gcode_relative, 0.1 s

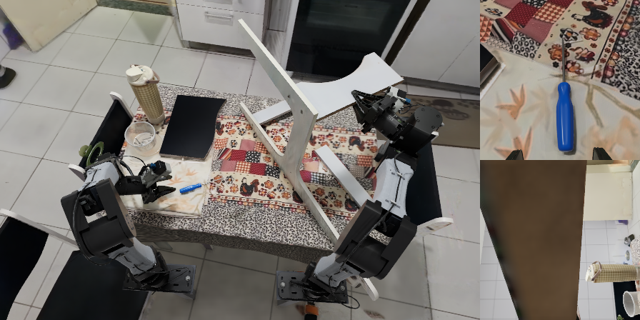R 435 -290 348, 75 66 3, 0 5 -100, 14. L 271 228 80, 34 -76 -56, -91 -41 -1, 44. Camera -103 -14 925, 49 2 -87, 6 -100 1

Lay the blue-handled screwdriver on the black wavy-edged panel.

T1 G91 G1 X0.0 Y0.0 Z0.0 A0.0 B0.0 C0.0 S8.3
T2 G91 G1 X0.3 Y0.0 Z-2.5 A0.2 B0.1 C0.0 S44.6
